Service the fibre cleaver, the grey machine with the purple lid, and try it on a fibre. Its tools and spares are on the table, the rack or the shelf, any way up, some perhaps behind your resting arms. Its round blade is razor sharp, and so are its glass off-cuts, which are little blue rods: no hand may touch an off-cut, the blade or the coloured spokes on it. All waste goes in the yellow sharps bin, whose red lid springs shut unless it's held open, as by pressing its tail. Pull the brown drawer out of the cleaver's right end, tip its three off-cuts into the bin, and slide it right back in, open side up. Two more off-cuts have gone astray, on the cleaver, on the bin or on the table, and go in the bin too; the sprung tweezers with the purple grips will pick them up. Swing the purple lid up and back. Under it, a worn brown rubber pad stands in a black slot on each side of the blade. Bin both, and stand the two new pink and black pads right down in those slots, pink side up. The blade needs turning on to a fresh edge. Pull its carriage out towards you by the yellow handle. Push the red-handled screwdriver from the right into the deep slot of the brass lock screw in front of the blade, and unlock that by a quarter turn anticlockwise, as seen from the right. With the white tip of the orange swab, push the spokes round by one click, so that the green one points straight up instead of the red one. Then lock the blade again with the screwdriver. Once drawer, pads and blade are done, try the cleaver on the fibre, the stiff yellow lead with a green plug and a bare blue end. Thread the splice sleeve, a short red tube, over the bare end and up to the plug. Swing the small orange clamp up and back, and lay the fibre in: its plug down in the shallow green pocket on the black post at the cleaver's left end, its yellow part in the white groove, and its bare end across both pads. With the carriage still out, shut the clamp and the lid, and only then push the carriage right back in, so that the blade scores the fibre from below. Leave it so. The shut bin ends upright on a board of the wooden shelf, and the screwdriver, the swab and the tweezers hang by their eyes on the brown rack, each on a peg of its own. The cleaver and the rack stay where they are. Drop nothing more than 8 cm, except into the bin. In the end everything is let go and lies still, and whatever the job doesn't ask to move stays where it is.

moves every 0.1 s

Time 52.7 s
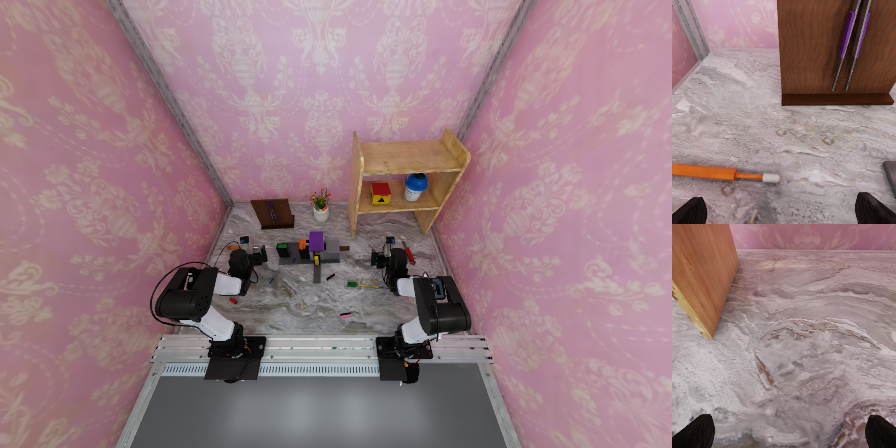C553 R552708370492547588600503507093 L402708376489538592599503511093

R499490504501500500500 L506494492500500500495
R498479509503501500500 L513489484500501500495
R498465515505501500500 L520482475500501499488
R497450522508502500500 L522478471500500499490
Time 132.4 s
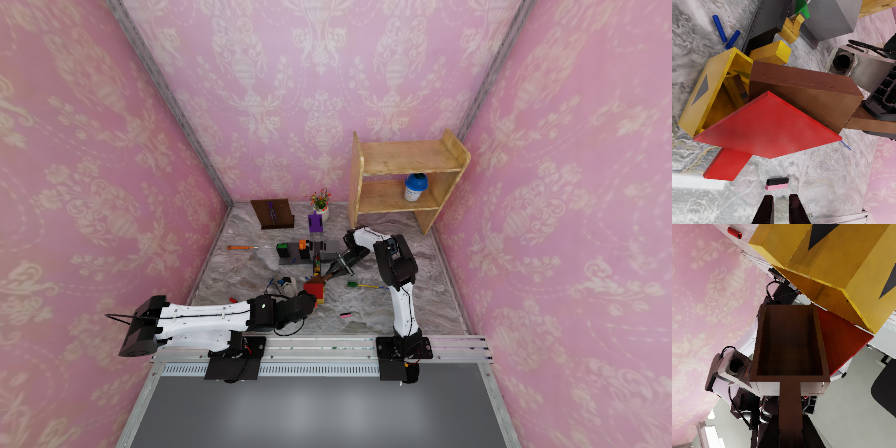C553 R487691329418522447556555438012 L476694312543572555567434534011

L474470525510502514500
L478482518507503513500
R499494497506498499490 L480482520508503512500
R499489495511496498490 L480480523509503512500
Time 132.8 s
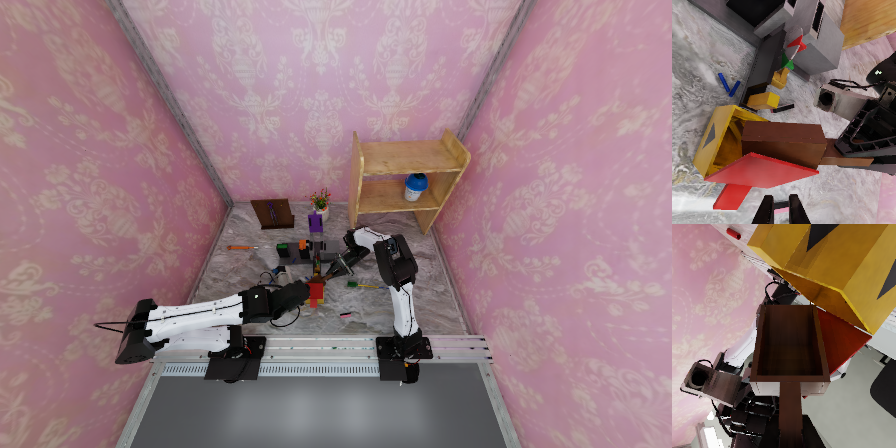C553 R487691329419524446557555439012 L470688320535572561574439530011

R498484493515495497490 L479477528510501511500
R497481493518494498490 L479474532511501511504
R495482492518493498490 L479475533512501511500
R494485493517493498490 L479477533512502512500
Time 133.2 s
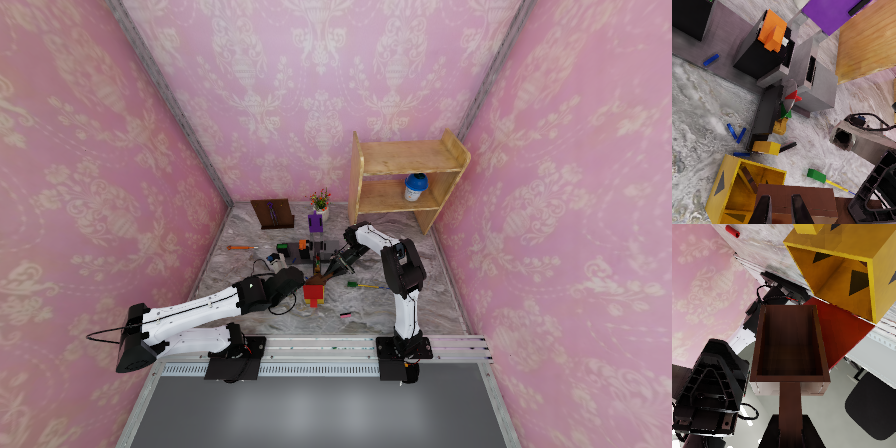C553 R487685327423535447561563452012 L463683331525568568579444526014

R496487494518493498490 L479480534512502512505
R498487494519493499490 L479480535512502512505
R500488494520493500490 L481480536513502512500
R506488497519494501490 L482480537514503512500
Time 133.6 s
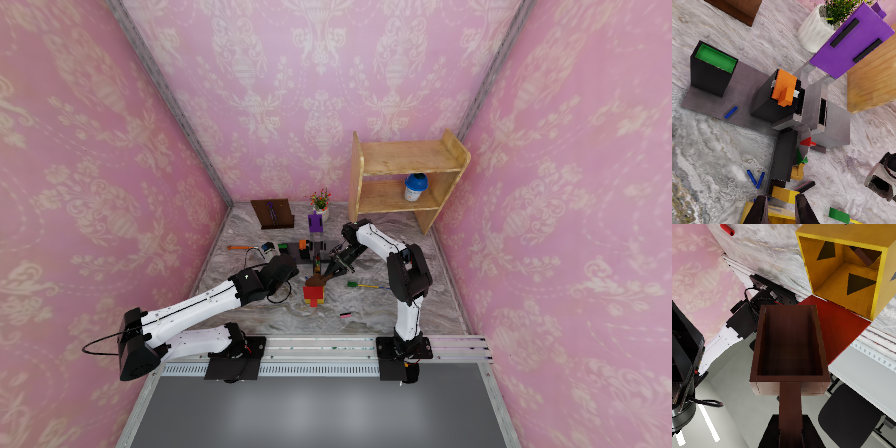C553 R488682325427546449566568467012 L455680342515564575585453523018

R511490499519495502490 L483480539514504512500
R516491500518495503490 L482482541515504512500
R512494500513496503490 L490487529511504509500
R516496501513496503490 L492491528511505510509
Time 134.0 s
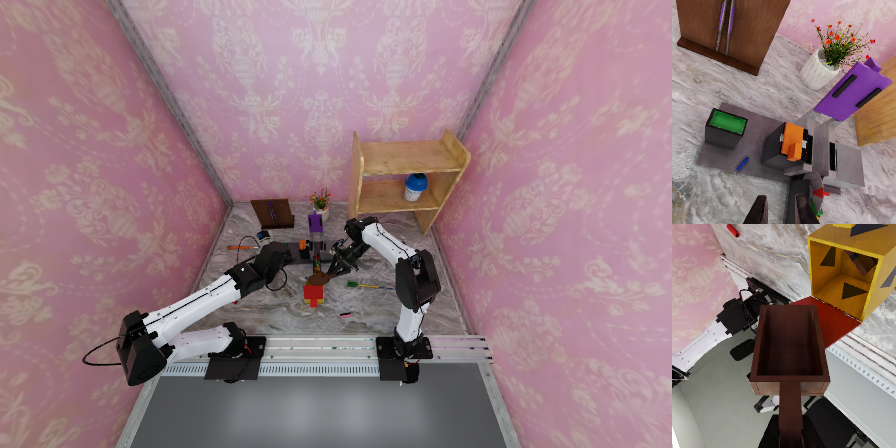C553 R491679326429553454566573481012 L448676354509556582589459518020

R518496500514495504490 L490496530511505511509
R522494500516495505490 L483498537512503512505
R523493501518495506490 L482500539513504513500
R522494501519494506490 L486498540515505512500
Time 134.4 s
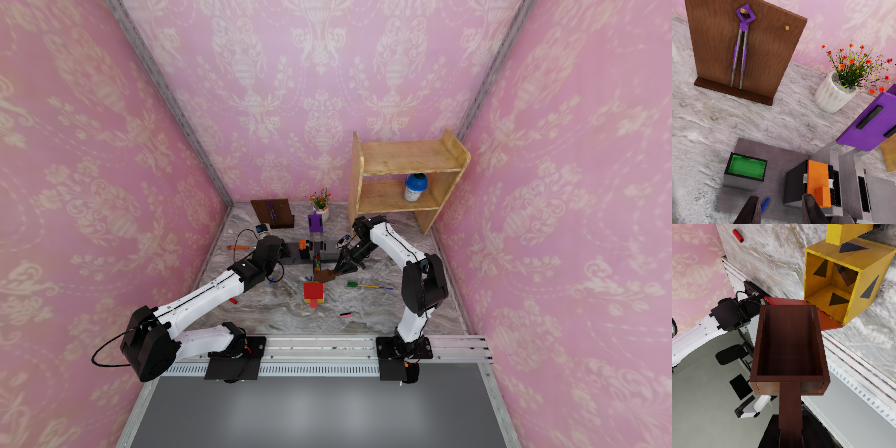C553 R498677327428556460563577495012 L440677364500549587594470517027

R520495501519493505490 L487498541516506512500
R514498500513494504490 L496494530513506508500
R513499502514494504490 L496493530513506508508
R515501504515495505490 L495494532515506508508
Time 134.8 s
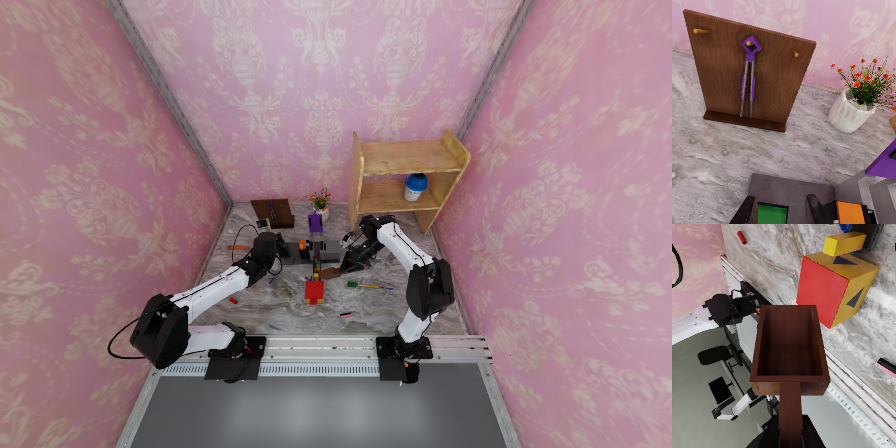C553 R502676328428559465561579508012 L434679375496541591597479514032

R518500506518495505490 L487501538515505510500
R513499505515496505490 L493501527512505507500
R511499506516495505490 L495498528514506507500
R512502507517494505490 L495494530516507507500
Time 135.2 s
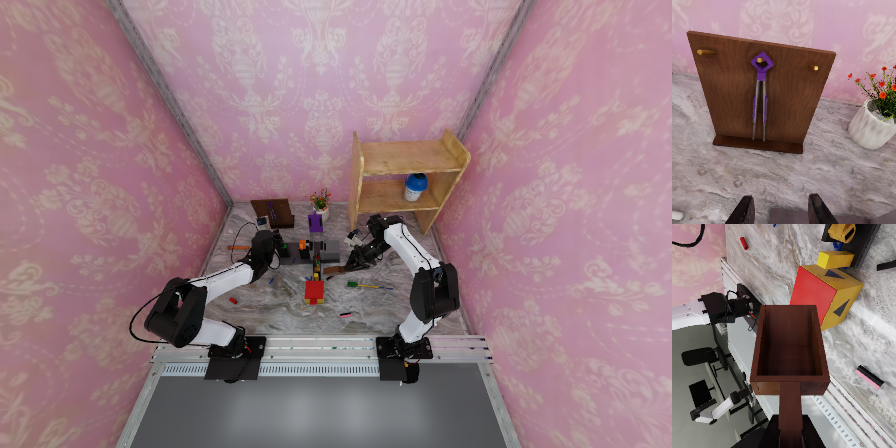C553 R507675329426561470558579520012 L429684384492533594598488512034

R515503510519494506490 L489501536517506509500
R511502509516495505490 L494501526513505507500
R510503510518494505490 L497498525514506507507
R511504512519494506490 L497495528516506507507
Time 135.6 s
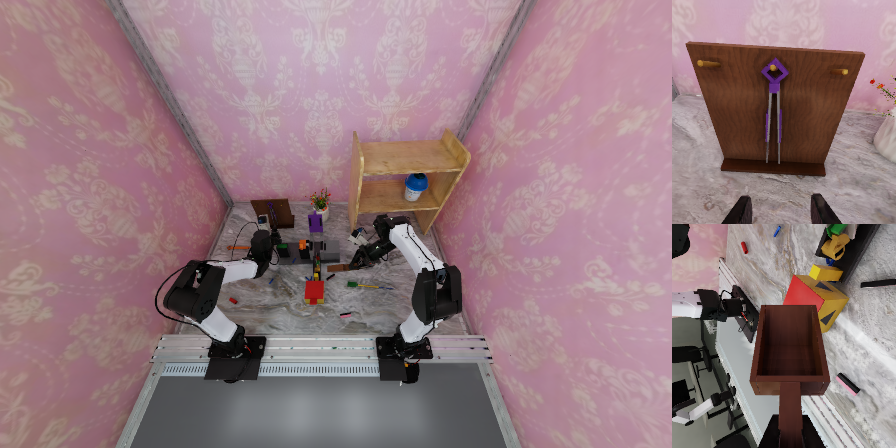C553 R511676331425562476554578532012 L423690393490525596599495512039

R514505514521494506490 L492501534516505508500
R517507519525494507490 L494502537513505506500
R517509522528492508490 L500493539513506503500
R518511525531491508490 L507481528513507501500
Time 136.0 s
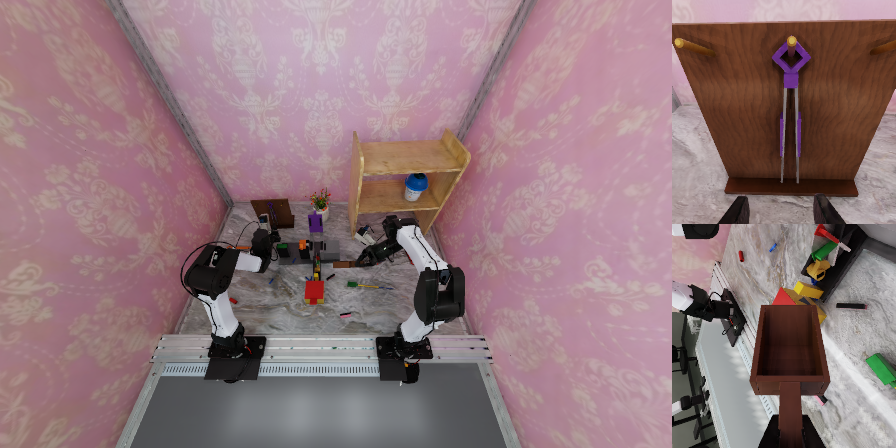C553 R518678336423562485549572548012 L418697403488520597599501512041

R517513528532491509490 L509479517511506500500
R515516530533490510490 L510484506507506500500
R514519533532490511490 L509487504506505500500
R512522536532490511490 L509489504505505499500
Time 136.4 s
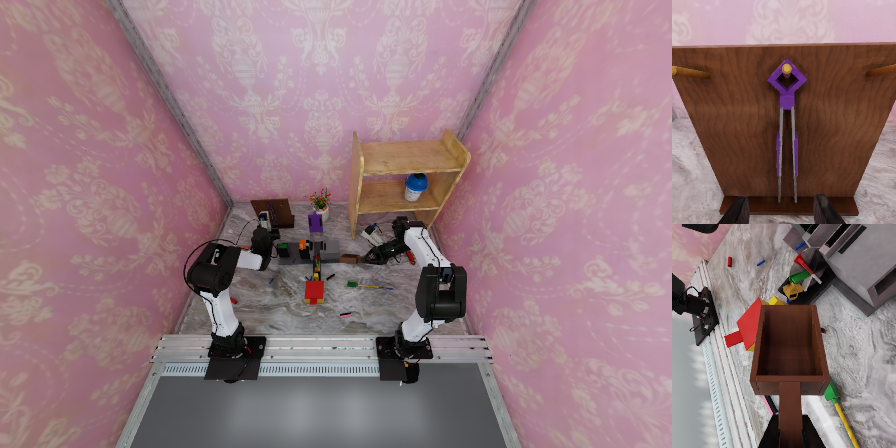C553 R525683344421561497542558570012 L419695405490516598599501510041

R511525538532490512490 L508489504505504499500
R509527539532491512490 L507491503504503499500
R508527541532491512490 L505494503503502500500
R504518531525493510490 L504498501
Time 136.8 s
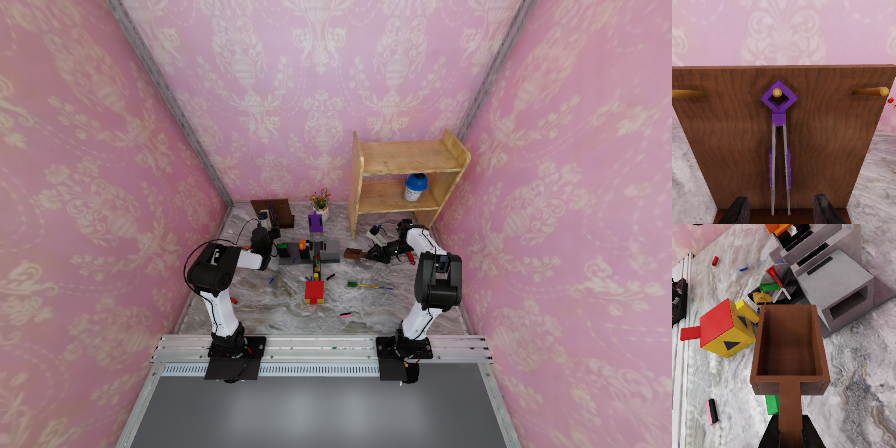C553 R530693353417556505533541585012 L420692406492512599600500508041

R503518531525493510490 L503501500
R503519532525493510490 L502502500
R502519529521494510490
R504523532522495510490 L500502500
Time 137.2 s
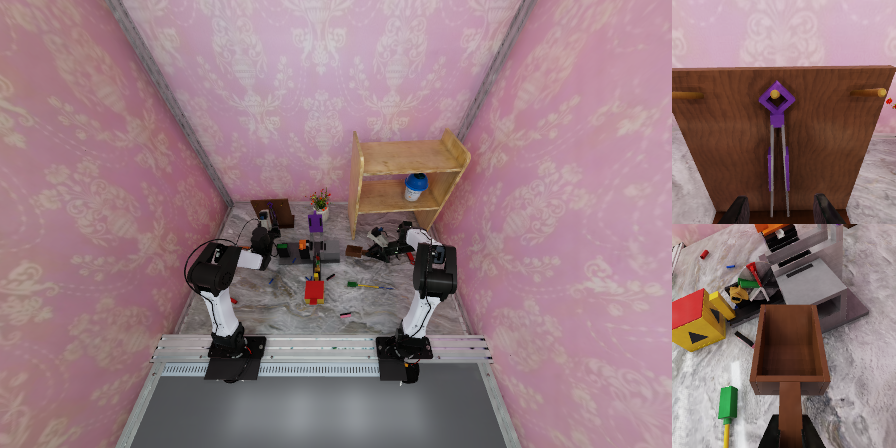C553 R532700361414550510526526593012 L420692406493511599600500507041

R503521535525494510490
R503517535524495510490
R501517534522495509490
R498514529520495509490
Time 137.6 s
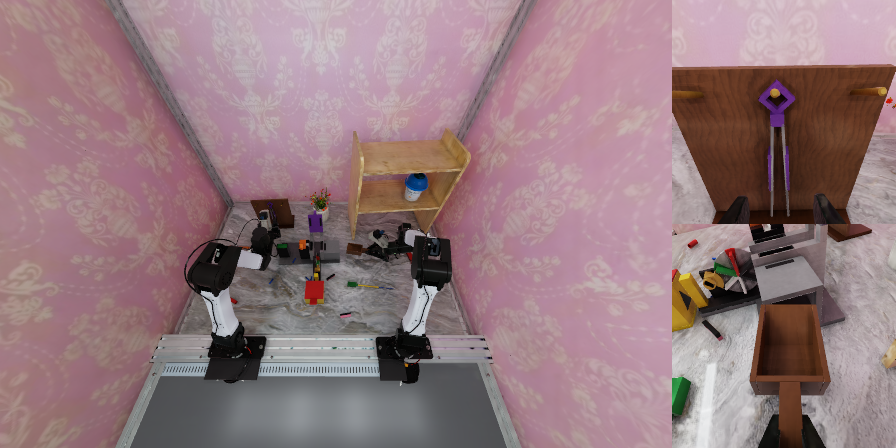C553 R533708369411544514521511597012 L420692406493511599600500507041

R497512526518495509490
R496511522515495509490
R496507516512497508490
R493503510508497508490
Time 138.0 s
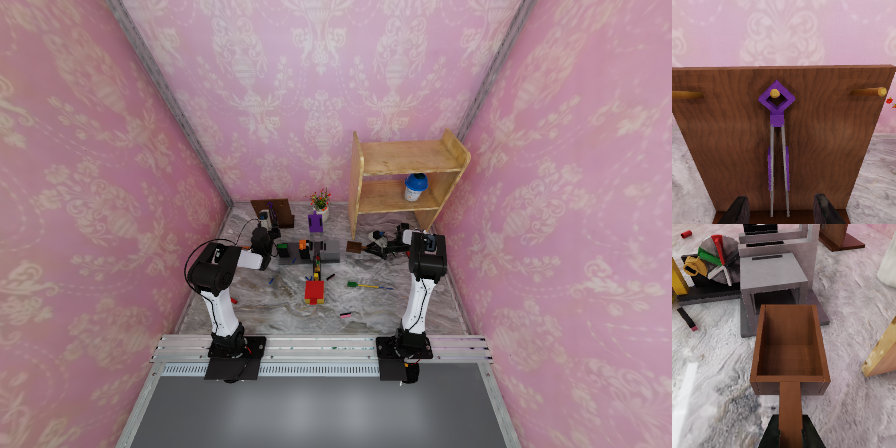C553 R533713374409540515517501599012 L420692406493511599600500507041

R490501505505497507490
R488503503503496507490
R488504502502496507490
R485504501501496507490
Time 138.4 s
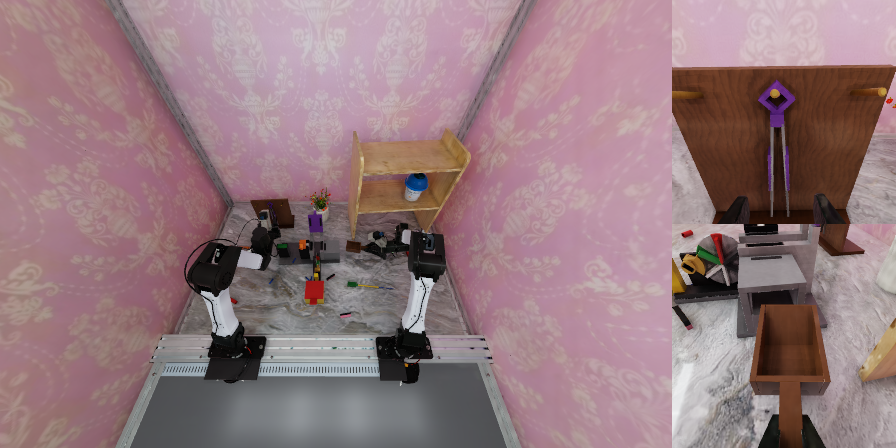C553 R532714375409538514515499599012 L420692406493511599600500507041

R484503499500496507490
R486502499500496507490
R489501500500497507490
R492500501500498506490
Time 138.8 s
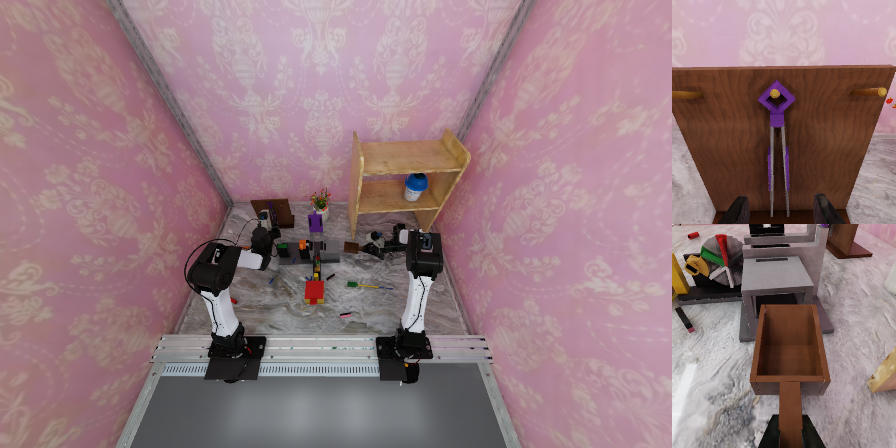C553 R530714375408537512512499599012 L420692406493511599600500507041

R493500500500499506490
R493500500500499506490
R494500500500499505490
R494500500500499504490
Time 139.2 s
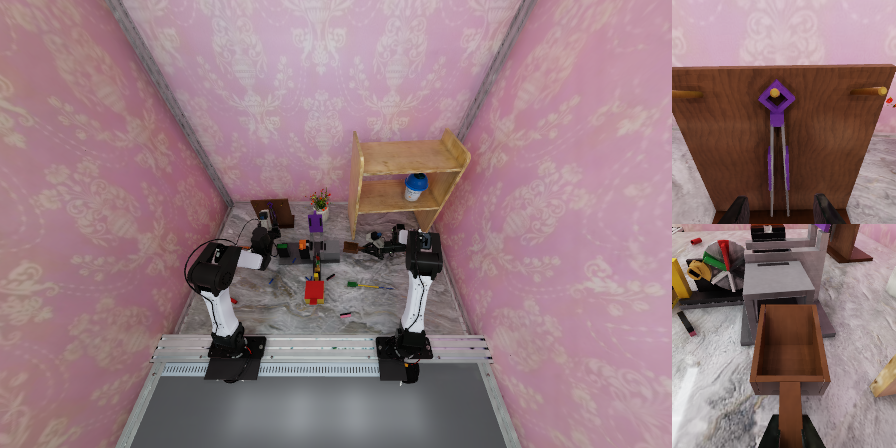C553 R529714374407534511512500599012 L420692406493512599600500507041

R496500501500499503490
R498499501
hold
hold
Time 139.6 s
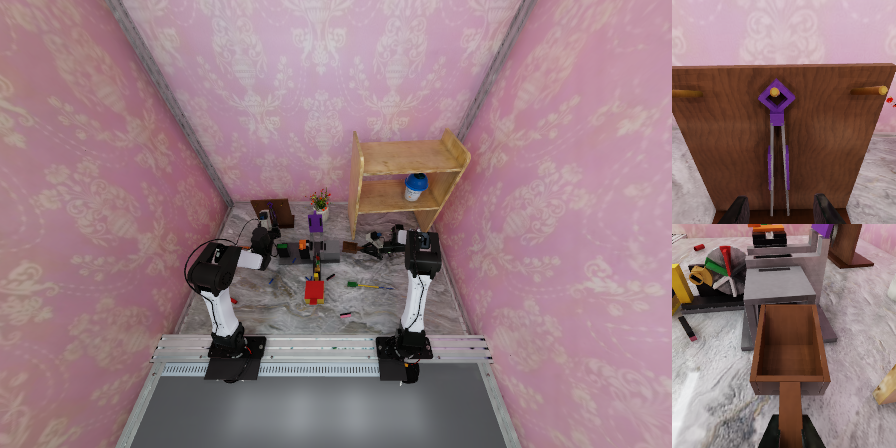C553 R528714375406532510511500599012 L420692406493512599600500507041

hold
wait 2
R498503499 L499504507499501500500
R494505498500498500490 L499507514499503500500
R491508497499497500490 L498513519498503500495
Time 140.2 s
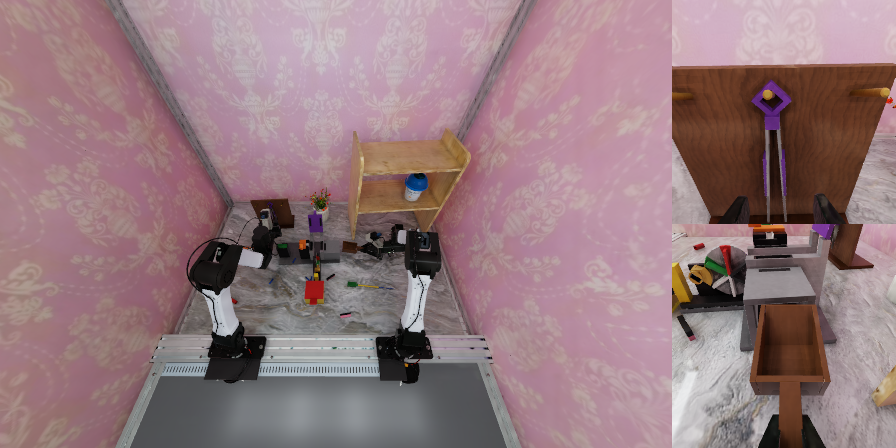C553 R527715375406532510510499599012 L421693409494512599600500506040

R490509496498497500490 L497516518497503501495
R491508497498497500490 L495515514496502501500
R493505498 L496511512
R493503499499498500490 L497506511
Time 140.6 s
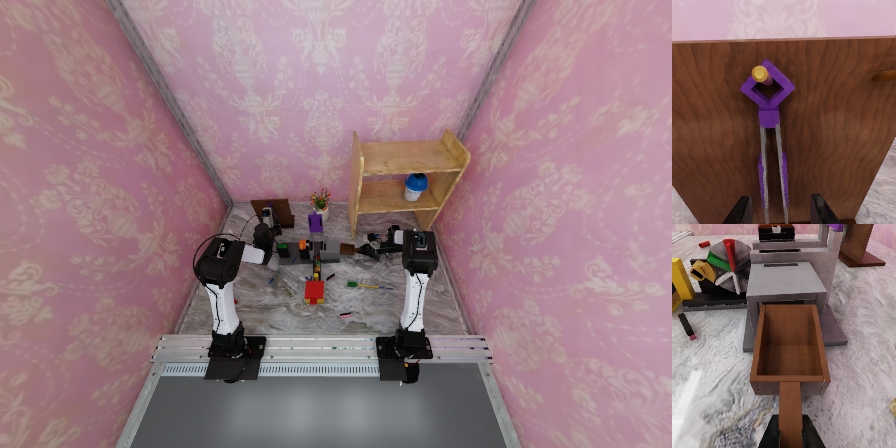C553 R525717374405532507507500600012 L420698414495515599600501505037

R494502498 L497505509
R494502499 L497505507
R494502499499498501490 L496504507
R494502500 L496503508
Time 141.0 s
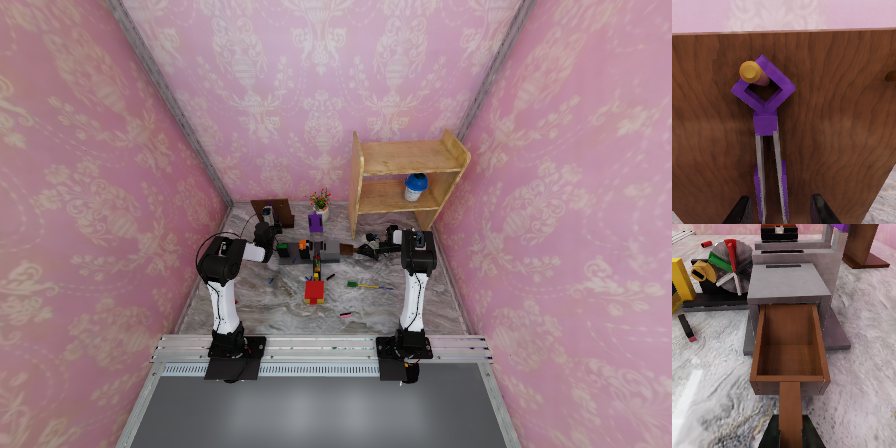C553 R523717374405531506506499600012 L420699416496515599600501504037

R495502499 L496502506
R497501498 L497502503
R498501498 L497500500501500500500
R499501498 L498497500502500500500
R499501498 L498497500
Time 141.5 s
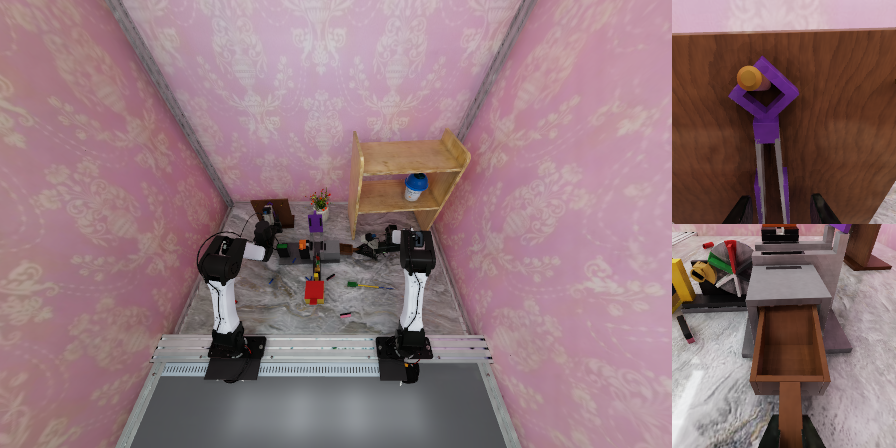C553 R523717374405531505505499600012 L420699417496515599600501504037

R499501498 L498497500
R499501498 L498497500
L497497500
L498497500
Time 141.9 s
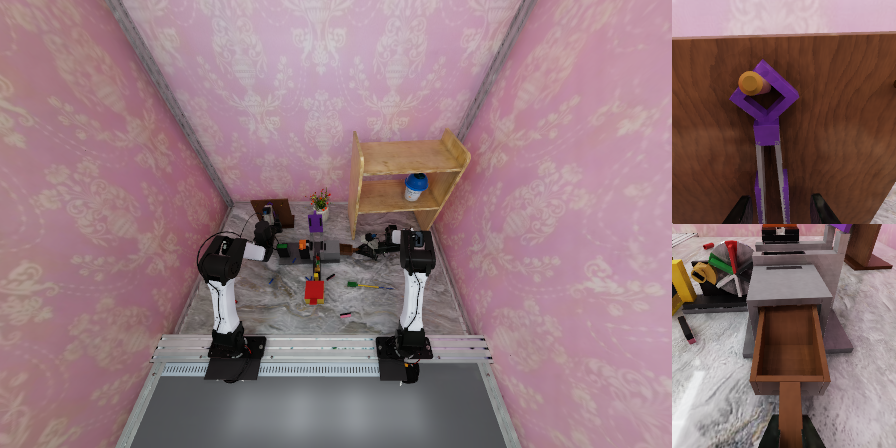C553 R522717374405531505505500600012 L420698417496514599600501504037

L498498500
hold
hold
hold
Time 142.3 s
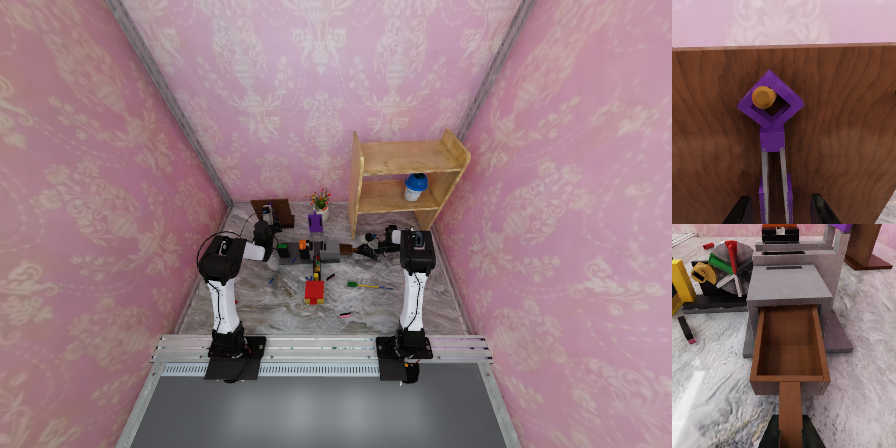C553 R522717374405531505505500600012 L420698418496513599600501504037

hold
L500502499
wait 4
R497495500499499493490 L500502499
R494489502498497487490
R489485504499496484490
R486484506501495483490
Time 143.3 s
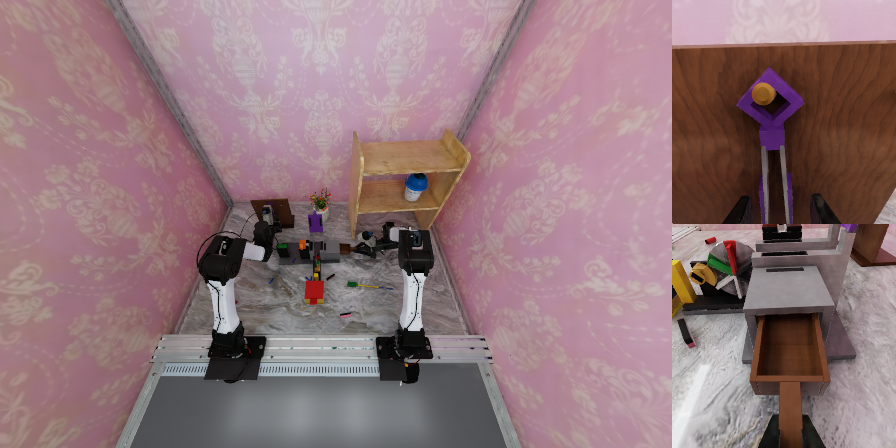C553 R519716375407536501501501600012 L420698418496513599600501504037

R483488504501497486490
R482493503502499490490
R483494502502501493490
R484494502503502495490
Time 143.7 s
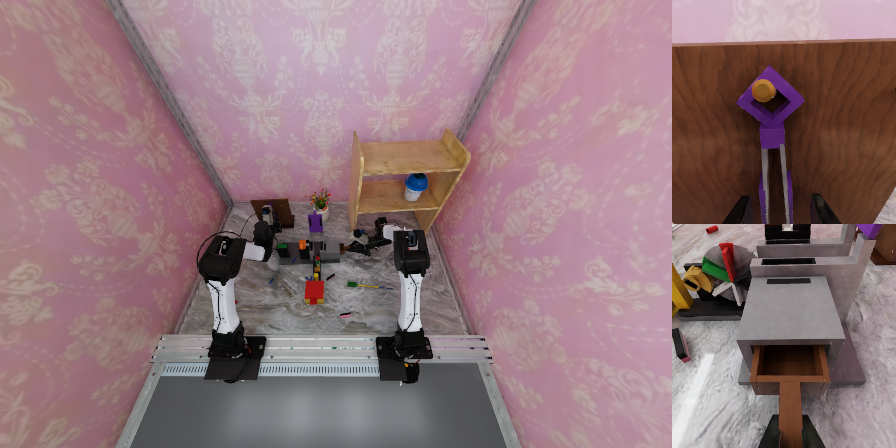C553 R512715375409542497498502600012 L420698417496513599600501504037

R486495502502502495490
R493495502502502496490
R494495502502502496490
R496496501502502496490
